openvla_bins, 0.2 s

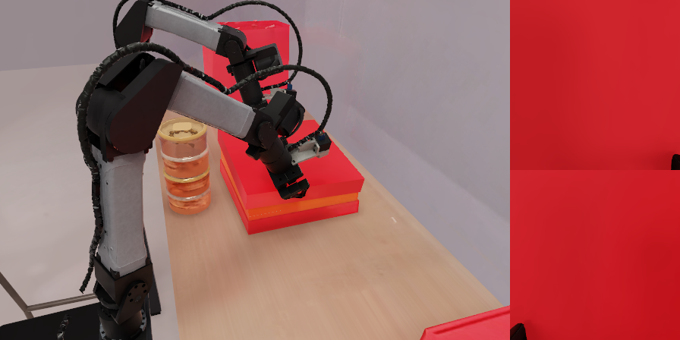R 87 18 849, 39 40 83, 34 78 -53, 93. L 25 -106 1007, 31 88 37, 7 37 -93, 93. Camera 586, 1 -84 -54

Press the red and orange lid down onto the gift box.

124 132 136 131 126 126 254 126 136 135 127 128 128 255
